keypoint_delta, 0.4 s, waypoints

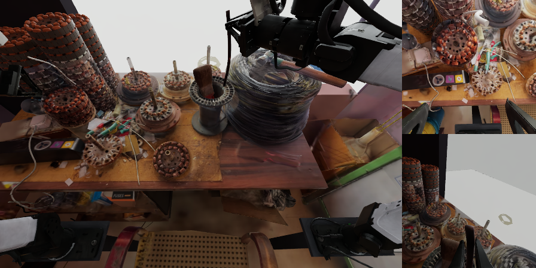R 74 162 436, -60 15 78, 75 -21 62, 11. L -420 245 295, -1 88 48, 100 2 -2, 92. Camera 549, 0 81 59, 100 -1 0

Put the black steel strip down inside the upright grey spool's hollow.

R495484505501488504484492491 L500500500500499500500499500
